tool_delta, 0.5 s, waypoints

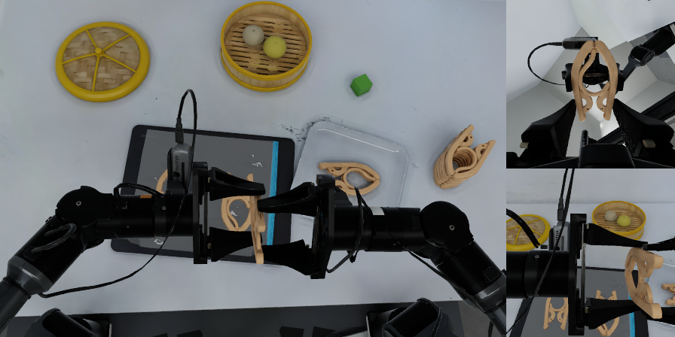R 45 548 121, -100 -1 -4, 2 70 -71, 62. L 30 575 148, 100 5 4, -1 70 -71, 68. Camera 901, 5 94 35, 100 -5 0

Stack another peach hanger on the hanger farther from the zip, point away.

R509500485499505502524 L494502484498497502489
